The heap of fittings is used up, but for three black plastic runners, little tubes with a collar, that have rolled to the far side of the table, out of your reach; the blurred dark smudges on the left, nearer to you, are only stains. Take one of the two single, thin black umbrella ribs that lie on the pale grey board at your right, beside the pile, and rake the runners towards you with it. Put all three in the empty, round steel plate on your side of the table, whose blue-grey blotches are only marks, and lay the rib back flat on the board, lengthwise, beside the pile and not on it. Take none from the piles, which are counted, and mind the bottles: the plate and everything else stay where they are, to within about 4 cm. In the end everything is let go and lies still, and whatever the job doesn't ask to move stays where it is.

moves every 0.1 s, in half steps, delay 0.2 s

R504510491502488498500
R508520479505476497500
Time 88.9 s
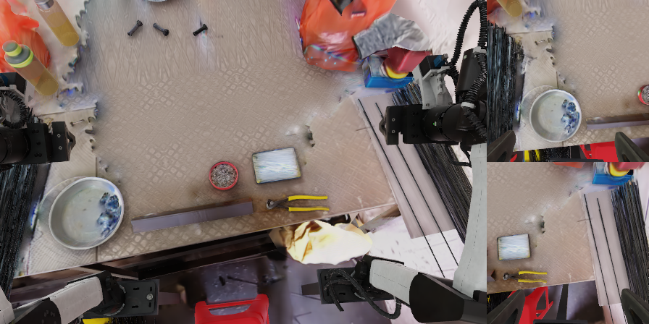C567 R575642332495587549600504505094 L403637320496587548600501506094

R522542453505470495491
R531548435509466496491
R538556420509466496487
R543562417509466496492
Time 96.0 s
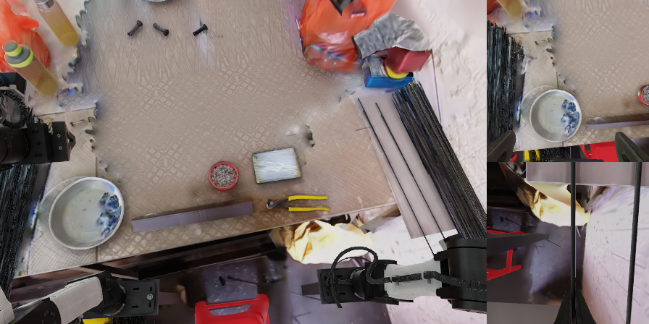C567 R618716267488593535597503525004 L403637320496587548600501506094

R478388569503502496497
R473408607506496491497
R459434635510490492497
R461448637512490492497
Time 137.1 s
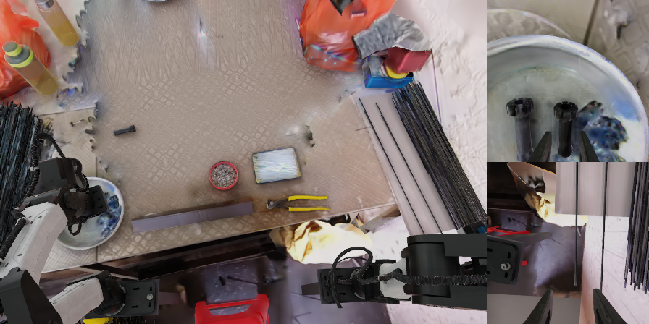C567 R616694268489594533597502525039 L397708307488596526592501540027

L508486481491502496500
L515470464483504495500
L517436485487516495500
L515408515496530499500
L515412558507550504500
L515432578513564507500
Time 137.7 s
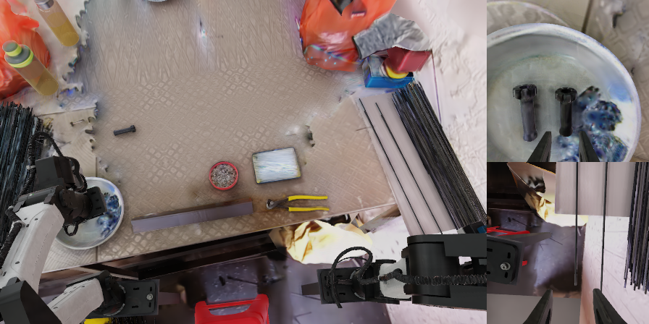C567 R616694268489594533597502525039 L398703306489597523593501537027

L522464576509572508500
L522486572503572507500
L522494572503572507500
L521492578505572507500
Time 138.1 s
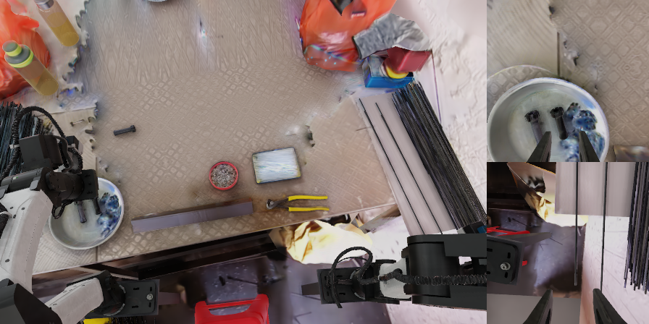C567 R616694268489594533597502525039 L399693316494595532599503511027

L521492580507572505506
L522494576507572505506
L522496574505572503500
L525498570505572503500
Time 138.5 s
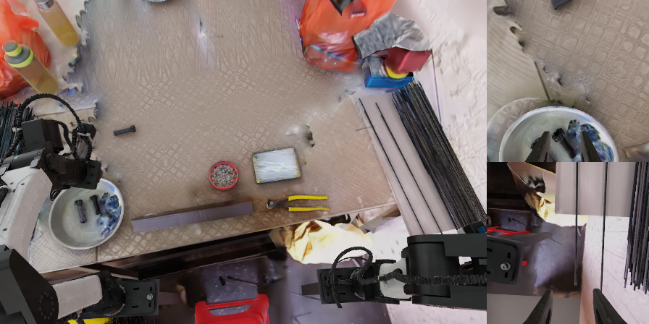C567 R616694268489594533597502525039 L402693326502595532598505479031

L527498569504572503500
L528502563502574502500
L529504559500574502500
L530506553498572502500
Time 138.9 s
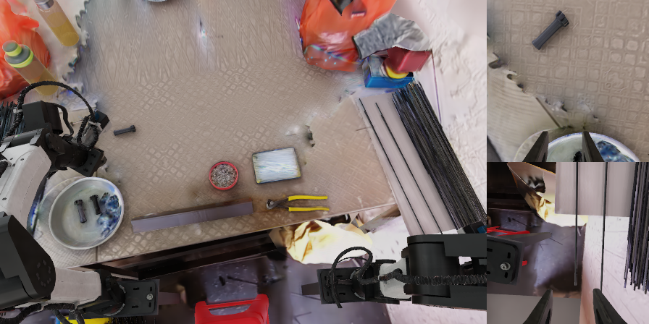C567 R616694268489594533597502525039 L403692337510594533585510449032

L533508547494572501505
L534510545494572499505
L534512545492570498500
L533514541492568498500
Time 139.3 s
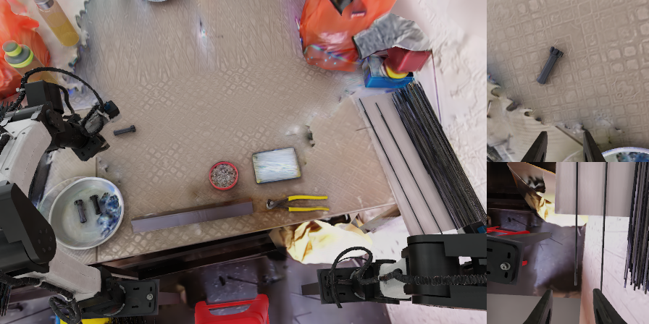C567 R616694268489594533597502525039 L405691348516593532564514424035

L531514537490562498500
L530514533491554496500
L527514526491544496500
L527516520491534496500
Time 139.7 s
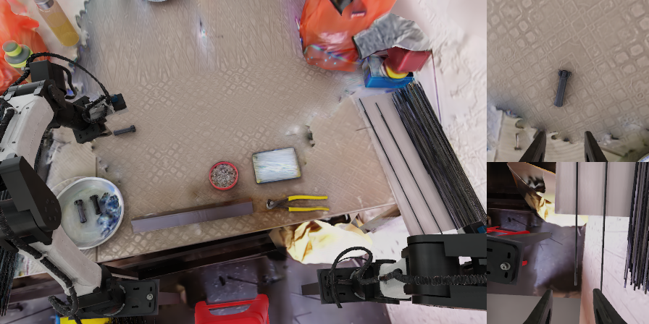C567 R616694268489594533597502525039 L407691358522594527538518409037

L526518515491524496500
L523518517491514494500
L521518508491508494500
L521520498489506494500
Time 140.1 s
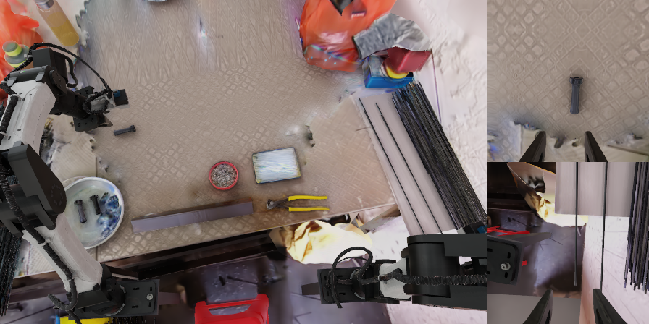C567 R616694268489594533597502525039 L407690364524594526524520405037

L522520492487506493500
L522520492487506493500
L522520492489504494500
L522522492489504494500
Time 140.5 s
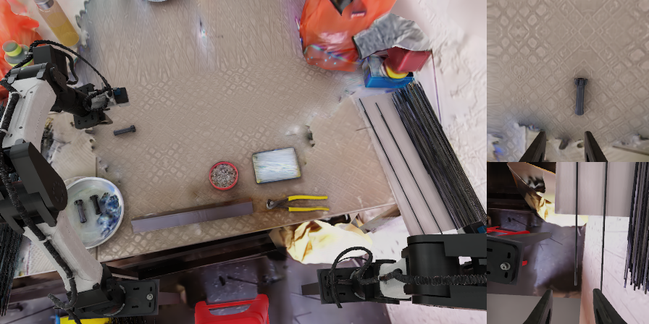C567 R616694268489594533597502525039 L407690365524594526523521405037

L520520492489504494500
L514514493493502495500
L505504497
hold
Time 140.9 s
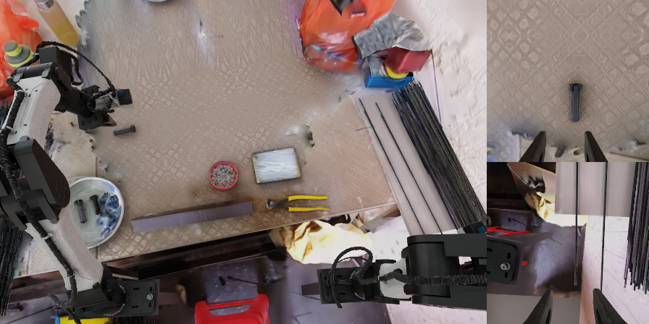C567 R616694268489594533597502525039 L409693365526594522522516404037

hold
hold
hold
hold
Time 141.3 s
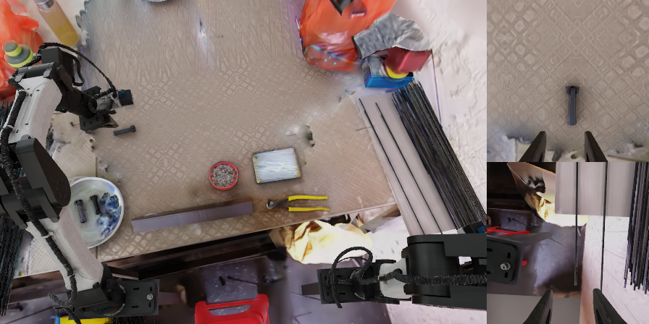C567 R616694268489594533597502525039 L410693364527594521522515404037

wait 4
L498510498496498501500
L498524498492496500500
L498544498486496499500
L498564498480494498500
L498576498478496500500
L501574496480496500500
L501562494484496501500
L501550494485496501500
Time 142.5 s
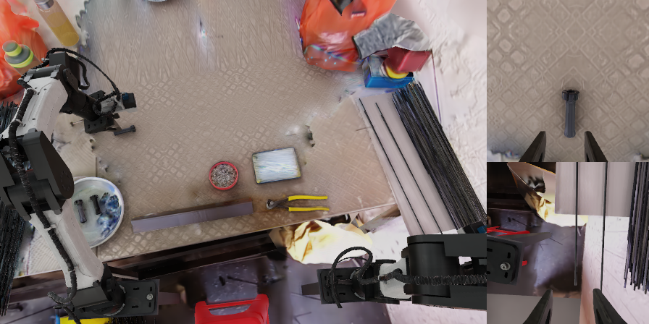C567 R616694268489594533597502525039 L410702365529595514522508403037

L501540496489496502500
L500536498489498502500
L500526498491498502500
L500520498493498503500
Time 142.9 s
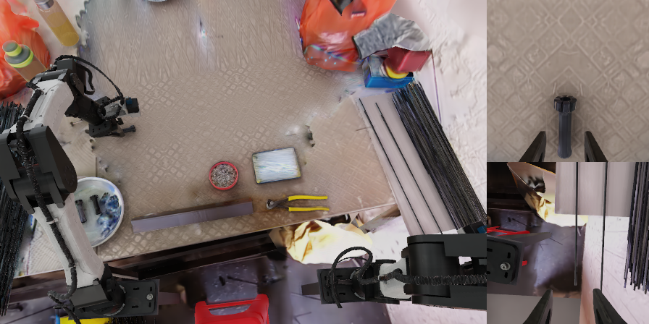C567 R616694268489594533597502525039 L410708364530595509522502403037

L501516494493498503500
L501514494493498503500
L501514494493498503500
L501514494493498503500
L501514494495498503500
L499510496495498503500
